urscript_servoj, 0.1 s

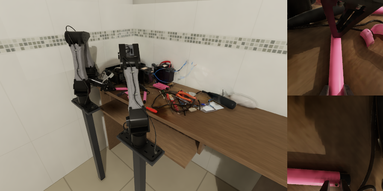R joints 54 141 124 -61 4 1, 318 188 32, 16 12 -98, 79 -61 5, 16. L joints 43 101 27 -13 66 87, 247 260 13, 64 -65 -42, -71 -70 0, 19. Camera -314 -545 490, 64 59 -49, 68 -74 0
servoj([0.9370, 2.4541, 2.1615, -1.0658, 0.0683, 0.0095]) # right
rq_move(211) # right
servoj([0.7591, 1.7648, 0.4709, -0.2183, 1.1495, 1.5226]) # left
rq_move(203) # left

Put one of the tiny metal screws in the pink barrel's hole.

servoj([0.9365, 2.4564, 2.1550, -1.0622, 0.0677, 0.0085]) # right
rq_move(212) # right
rq_move(255) # left
